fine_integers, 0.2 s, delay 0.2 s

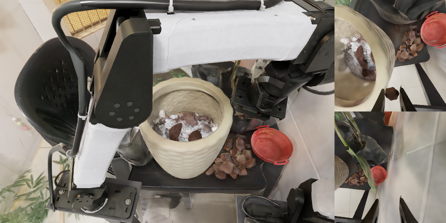R 310 -273 500, 48 -6 -88, 28 -94 21, 28. L 203 -110 329, 29 17 -94, -14 -97 -22, 19. Camera -112 -13 707, 61 16 -77, 16 -98 -8
31029,-27286,50014,28733,4875,7134,2777,20253,-11012,32926,-29047,2493,-4097,1855

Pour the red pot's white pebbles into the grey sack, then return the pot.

31188,-27211,50434,28855,4617,7335,2726,20208,-14321,26909,-28399,2735,-4187,0
